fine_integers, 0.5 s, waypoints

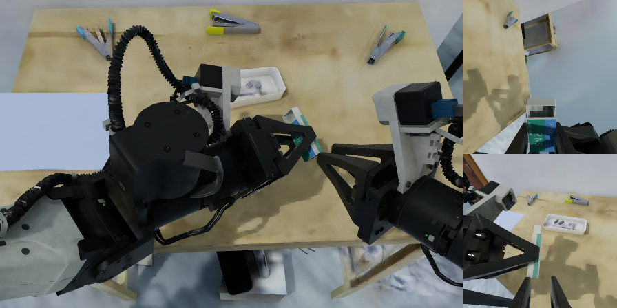R 246 -110 178, 69 62 -38, 56 -79 -25, 20. L 271 -74 172, 49 -84 -24, -11 -33 94, 26. Camera 57 5 555, 45 0 -89, 0 -100 1
24630,-11043,17777,-21844,-5056,-13175,2016,27138,-7351,17199,18318,2379,5603,2561

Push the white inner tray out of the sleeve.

25218,-11332,21276,-24152,-6569,-8654,2126,27551,-5967,14738,20130,-4507,10918,2432
